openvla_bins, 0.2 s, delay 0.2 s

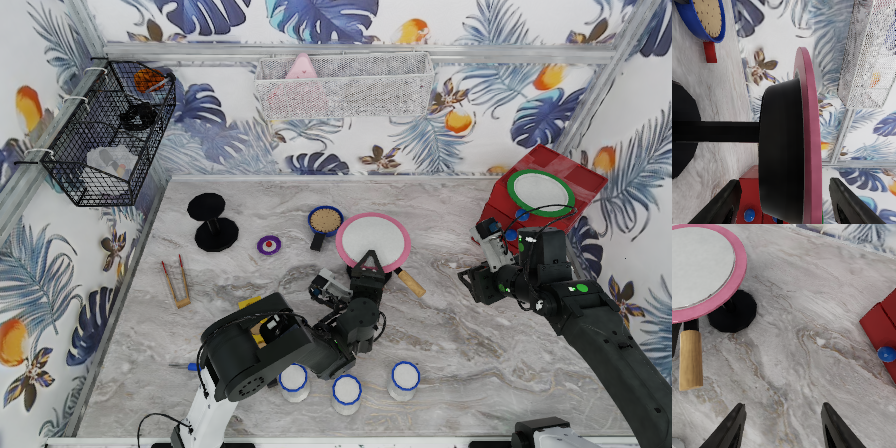R 280 96 805, -30 -5 95, 91 -32 27, 55. L 75 87 875, 18 -76 62, 1 -63 -78, 66. Camera 874, 1 -62 -78

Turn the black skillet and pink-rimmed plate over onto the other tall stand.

128 128 128 128 128 128 154 128 128 128 128 128 128 182
